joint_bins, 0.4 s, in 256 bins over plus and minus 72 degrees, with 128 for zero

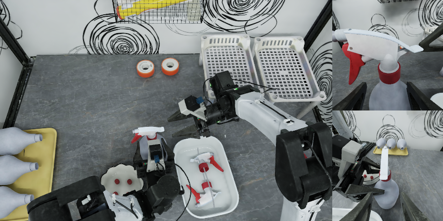R joints 16 117 84 -45 -73 -78, 339 -30 168, -23 93 -28, 97 23 -2, 48. L joints -64 116 40 59 -72 -11, 306 39 120, 98 17 -8, 16 -98 -7, 68. Camera 6 1 845, 50 -1 -87, -2 -100 0

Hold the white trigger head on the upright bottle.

128 126 125 136 129 133 141 115 111 118 121 131 126 192
